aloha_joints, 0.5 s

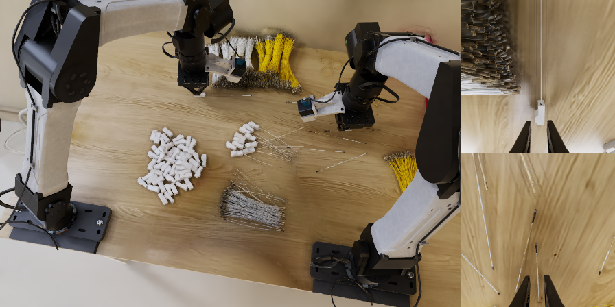R joints 10 104 66 -53 1 -90, 307 -255 33, -1 -1 -100, 98 18 -1, 17. L joints -32 126 97 -63 0 49, 353 94 28, -2 1 -100, -99 -16 2, 19. Camera -102 -63 704, 40 6 -91, 16 -99 0
[-0.551, 2.199, 1.700, -1.092, -0.001, 0.853, 0.20, 0.183, 1.819, 1.160, -0.928, 0.016, -1.578, 0.18]

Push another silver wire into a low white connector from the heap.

[-0.612, 2.097, 1.768, -1.251, 0.000, 1.063, 0.19, 0.183, 1.819, 1.160, -0.928, 0.015, -1.579, 0.18]
